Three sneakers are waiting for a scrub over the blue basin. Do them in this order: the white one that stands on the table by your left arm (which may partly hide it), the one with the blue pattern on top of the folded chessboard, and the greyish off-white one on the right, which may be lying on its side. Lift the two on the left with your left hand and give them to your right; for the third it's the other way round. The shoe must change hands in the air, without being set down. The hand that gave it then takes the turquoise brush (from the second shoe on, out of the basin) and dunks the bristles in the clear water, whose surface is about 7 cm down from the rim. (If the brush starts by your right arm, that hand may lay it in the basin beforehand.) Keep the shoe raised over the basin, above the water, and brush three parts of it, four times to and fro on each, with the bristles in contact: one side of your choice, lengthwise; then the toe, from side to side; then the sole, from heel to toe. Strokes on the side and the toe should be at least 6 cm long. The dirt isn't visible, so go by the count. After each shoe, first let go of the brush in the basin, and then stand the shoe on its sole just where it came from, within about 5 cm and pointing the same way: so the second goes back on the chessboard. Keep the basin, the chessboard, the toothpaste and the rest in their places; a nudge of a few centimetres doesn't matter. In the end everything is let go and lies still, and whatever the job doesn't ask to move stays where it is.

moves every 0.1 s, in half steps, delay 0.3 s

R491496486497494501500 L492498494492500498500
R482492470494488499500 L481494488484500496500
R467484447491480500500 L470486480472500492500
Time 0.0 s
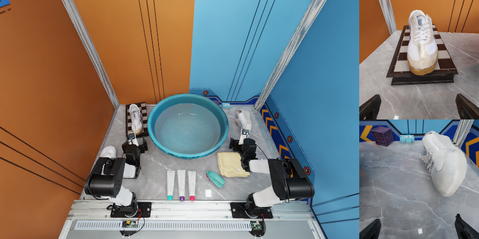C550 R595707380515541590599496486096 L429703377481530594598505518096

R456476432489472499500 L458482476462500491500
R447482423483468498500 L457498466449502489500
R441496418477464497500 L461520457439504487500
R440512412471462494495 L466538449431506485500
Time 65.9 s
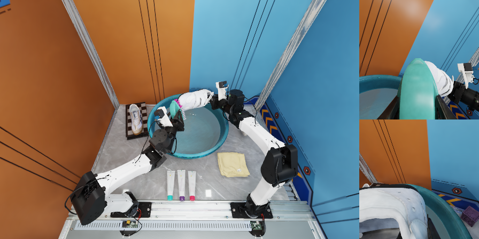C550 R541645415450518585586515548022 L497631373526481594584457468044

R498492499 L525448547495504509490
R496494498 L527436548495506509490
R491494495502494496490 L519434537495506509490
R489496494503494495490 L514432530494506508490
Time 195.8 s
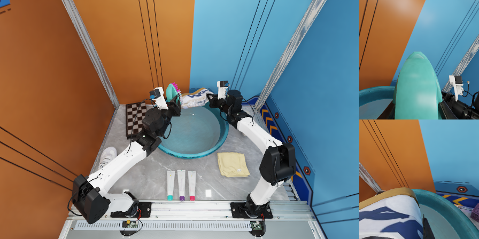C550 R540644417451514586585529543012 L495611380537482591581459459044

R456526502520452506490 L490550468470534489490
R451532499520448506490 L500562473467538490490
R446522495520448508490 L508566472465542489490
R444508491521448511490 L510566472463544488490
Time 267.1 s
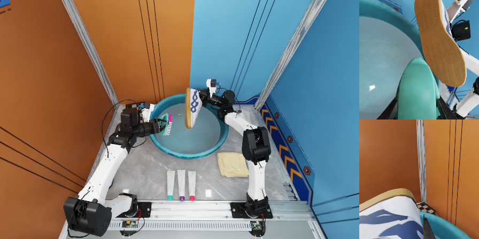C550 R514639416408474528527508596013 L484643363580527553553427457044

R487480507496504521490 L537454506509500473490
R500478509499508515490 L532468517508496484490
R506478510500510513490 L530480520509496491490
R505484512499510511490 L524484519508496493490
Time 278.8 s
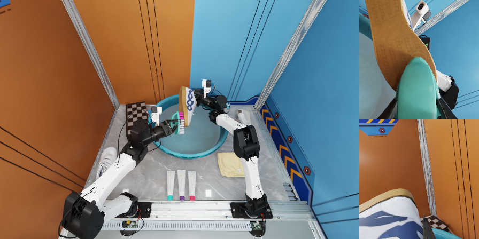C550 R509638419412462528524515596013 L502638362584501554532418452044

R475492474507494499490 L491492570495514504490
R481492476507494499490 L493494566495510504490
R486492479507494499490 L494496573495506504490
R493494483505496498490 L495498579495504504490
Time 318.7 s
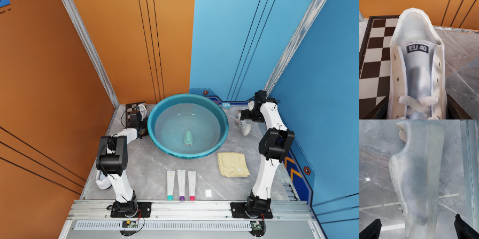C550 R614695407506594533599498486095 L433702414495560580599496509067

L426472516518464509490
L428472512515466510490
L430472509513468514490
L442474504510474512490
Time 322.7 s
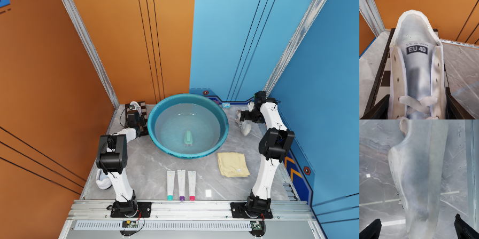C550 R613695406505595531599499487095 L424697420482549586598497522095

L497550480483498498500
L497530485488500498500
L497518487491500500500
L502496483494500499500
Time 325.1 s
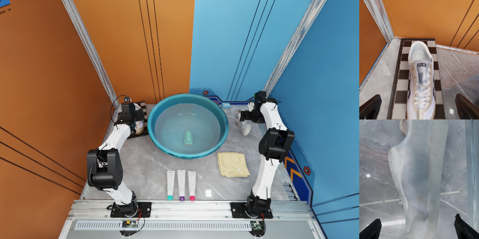C550 R613695406505595531599499487095 L425674409481554582597499523095

L500508500
L500506500
L500506500
L500506500
L500506500
L500506500
L500506500
R498516504500502500500 L500506500
R499530506 L500506500
R499548511498504499500 L500506500
R500554518 L500506500
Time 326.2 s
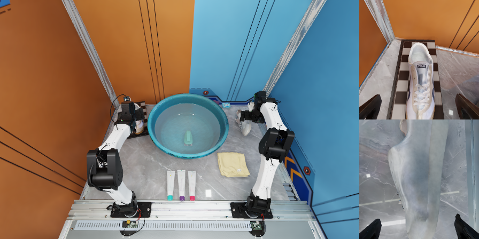C550 R613696406505595531599499487095 L425674409481554582597498523095

R501560525 L500506500
R502572526 L500506500
R504580527 L500504500
R504588527 L500506500
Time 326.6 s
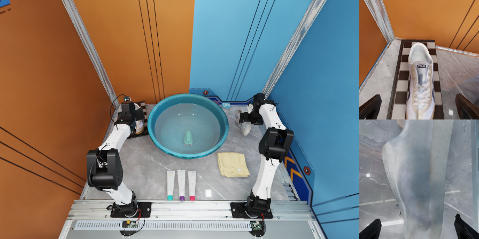C550 R613701406505595531599499486095 L425674409481554582597498523095

R502582522 L500506500
R502570517 L500504500
R501550512 L500504500
R500538509 L500504500
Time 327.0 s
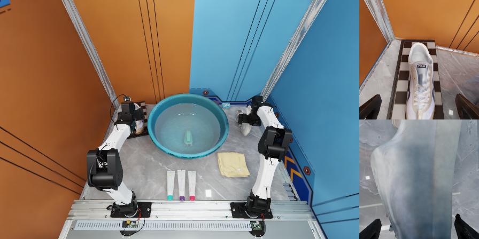C550 R614708409505595532599499486095 L425674409481554582597498523095

R500536504 L500504500
R499538502 L500504500
R498534499494502499500 L500504500
R499526497494502499500 L500504500
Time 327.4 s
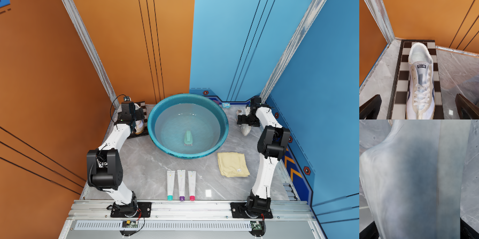C550 R614710411506594533599499486095 L425674409481554582597498523095

R500516496496502500460 L500504500
R499508497498502499460
R499508497498502499460
R502508496497502496460
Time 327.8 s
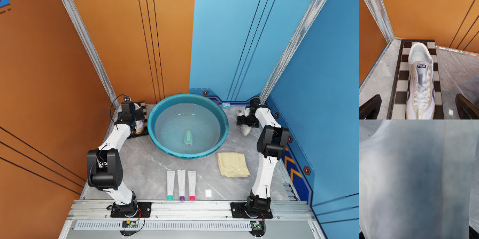C550 R614713411505595532599499485077 L425674409481555582597498523095

R504508497496502498460
R502508496496502498460
R502478496
R503448495
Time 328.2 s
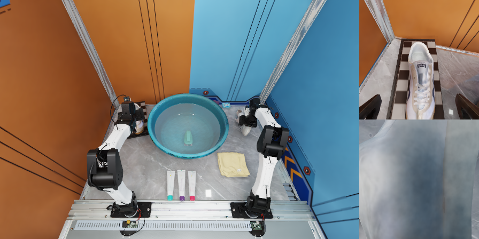C550 R614713411505595532599500485065 L425675409481555582597498523095

R501420494499500497490 L503494499502502501500
R498394495 L507490499503504499500
R496376500507496499490 L509484500503506499500
R494390503510496498490 L511482501505506498500
R487396495510490498490 L529468501510512498494
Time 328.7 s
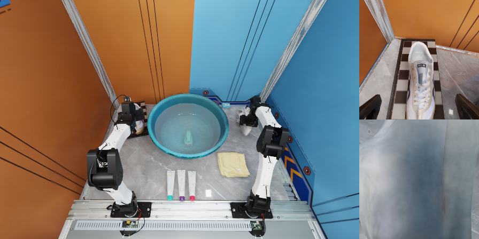C550 R614708409505596528599499484065 L425675408481555581597499523095

R477404484507484499490 L547454500514516498494
R473398482509482500490 L556446500516518499495
R467380490518478500490 L570434500522522500494
R463370490523474499490 L579424500529524501494
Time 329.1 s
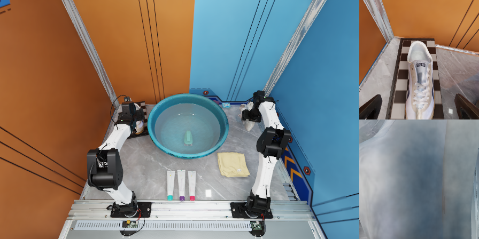C550 R614697408506596528599499485065 L427675409483555582598498521090

R456358484527472500490 L586422499531526500500
R453346482531470500490 L592422500533528501494
R462358491531476500490 L563432501529520501495
R462360491534476500490 L563432501529518501500
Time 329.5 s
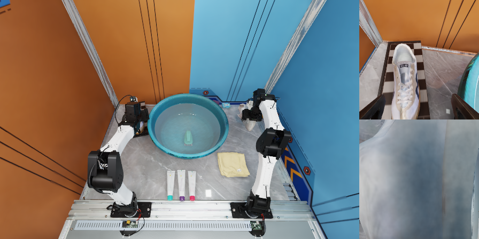C550 R611692406504596527600498493065 L439671408492550586599497511085

R460368490531474500490 L567430501530520502500
R453372487531472500490 L584426499532522503495
R447370484533468501490 L594424497535524502495
R445366485535468502490 L591420498537524503500
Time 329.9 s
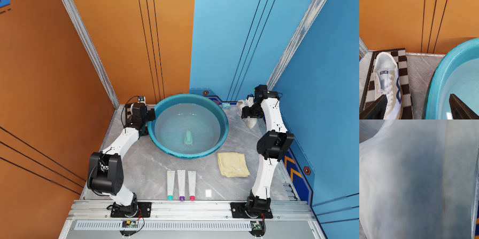C550 R607681404502594533600498501065 L450668409501543590600497501080

R441368483535468502490 L587420498538522501495
R439376482533468501490 L584420499538522501495
R439380484533466501490 L584426499537522503500
R436384485533466501490 L586434499534522504495
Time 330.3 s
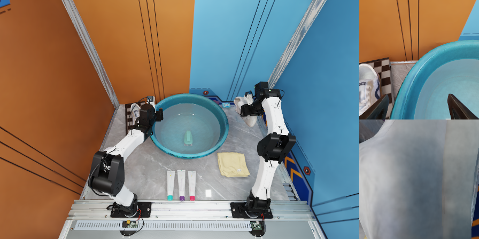C550 R602673402497592538599498512065 L466663409513533594599498487074

R434384484536466501490 L587444502534520504495
R434382484538466501490 L589452503531520505500
R432384483538466501490 L589450503531520505495
R431392485537466503490 L586440504532520503495
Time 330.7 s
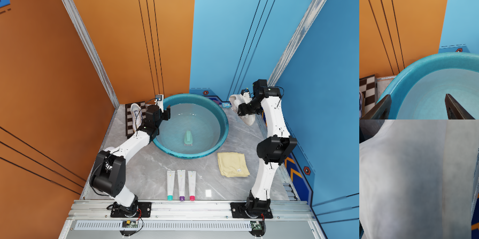C550 R594667401493591541597497524065 L480656408524519595597502475067

R431404485535466502490 L586430504536522501500
R429414488534466504490 L589420503537522499495
R429416490537466503490 L591420502538524500495
R429412493540466505490 L595422500536524501500
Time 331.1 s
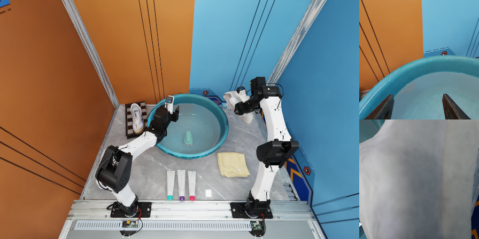C550 R586660398488588546593494536065 L494656409533512593594508466063

R427412494542466506490 L596424498536524501500
R428414496544466507490 L594428497536524501500
R431416498543468509490 L586432495533524501500
R443420502540472510490 L565438496529518501500
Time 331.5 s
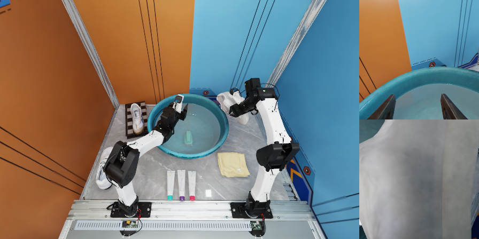C550 R577660395483587547588492547065 L508651409543501590589513457059

R450422506540476510490 L555442495525516499492
R456424507540478510490 L547444495523514499492
R458426503537480510490 L546450494522514498500
R458422503537480510490 L541456494519512498500
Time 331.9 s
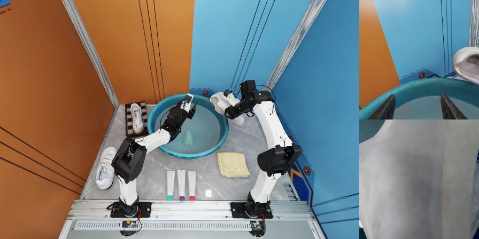C550 R570660394477584549582490556065 L519647409551494586585519451055

R461418505537482510490 L535460493516512499500
R463418506536482509490 L530458495516510499500
R466418505535484511490 L528458494516510499500
R467420503535484511490 L528460494516510499500
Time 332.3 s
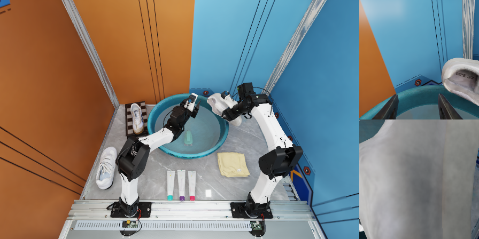C550 R567662394475583550580488559065 L525645409555489583583522448051

R468420501533484510490 L528464494514510498500
R470418502533484510490 L523466494513508497500
R473414504533486510490 L519466494512506499500
R476416503532488512490 L514466494510506498500
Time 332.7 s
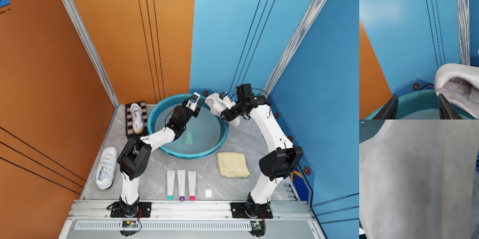C550 R565663394473582551578487561065 L528643409557487581581524447051

R478416502530488511490 L512466495510506498500
R478416502530488511490 L509470496510504498500
R478416502530488511490 L509472496508504497500
R480422503527490509490 L509472496508504497500
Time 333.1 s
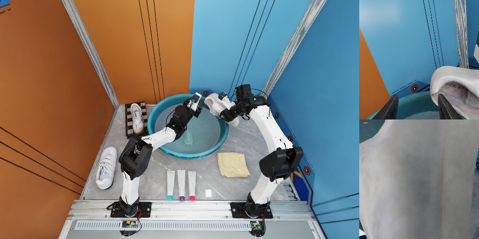C550 R564662394473581552577487562065 L529642409558486580580525446051

R485440503521494507490 L507474495508504497500
R490468506512496504490 L505482496505504498500
R498490508 L503492499
R503500508
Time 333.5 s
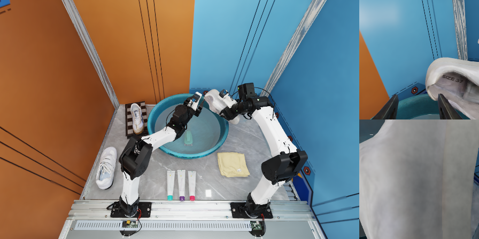C550 R562653394467574559575483564065 L530640409559484579580525446051

R503504506
R503506506
R504512505 L497504501
R503514504 L497504501
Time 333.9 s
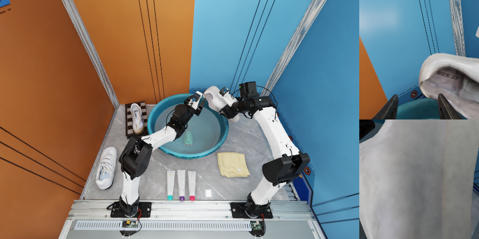C550 R561651394465571561574481564065 L531638409560482578579526445051

R503514504 L499504502
R503514504
R503512504
R502508501
hold
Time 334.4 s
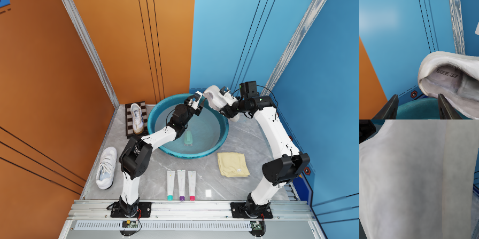C550 R561651394465571561574481564065 L531638409560482578579526445051

hold
hold
hold
hold
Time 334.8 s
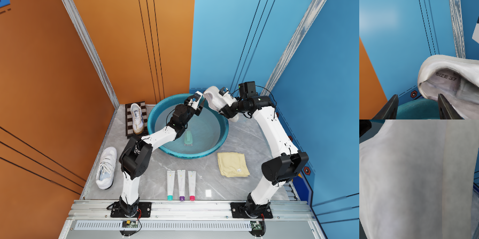C550 R561652395465572560574482564065 L531639409560483578579526445051

hold
L509502509495498504500
L519500519490498511500
L533498533490498511500
L540500536490498511500
L531514527491498509500
L525524526490498511500
L521522524491496509500
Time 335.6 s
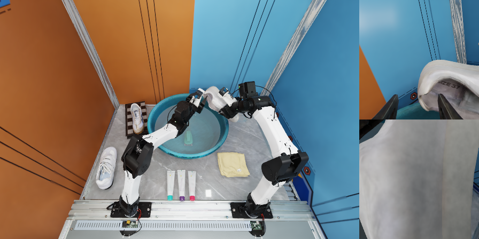C550 R561652395466572560574482564065 L535635412561484578579527444051

L521508524495496506500
L516504517495496504500
L513506514495498504500
L511506513495498504500
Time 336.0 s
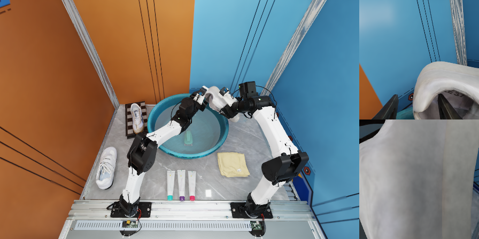C550 R562652395467573560575482563065 L539637417561488578578527444051

L511506514
L512506515
L510506512
L507506508
